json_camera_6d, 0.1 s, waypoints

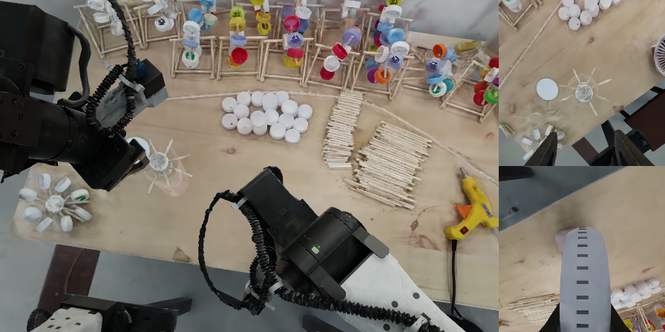R 60 108 579, -2 8 100, -85 -53 3, 31. L -165 -23 491, 24 8 97, 70 68 -23, 53. Camera 700, 0 -31 -95
{"right": {"position": [0.060, 0.108, 0.579], "rotation": [-0.531, 0.844, -0.080, -0.847, -0.530, 0.028], "gripper": 0.031}, "left": {"position": [-0.165, -0.023, 0.491], "rotation": [0.673, -0.731, -0.108, 0.700, 0.678, -0.225], "gripper": 0.053}}

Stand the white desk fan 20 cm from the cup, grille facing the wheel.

{"right": {"position": [0.045, 0.100, 0.574], "rotation": [-0.513, 0.854, -0.086, -0.856, -0.517, -0.021], "gripper": 0.020}, "left": {"position": [-0.166, -0.024, 0.491], "rotation": [0.674, -0.732, -0.102, 0.702, 0.677, -0.223], "gripper": 0.054}}
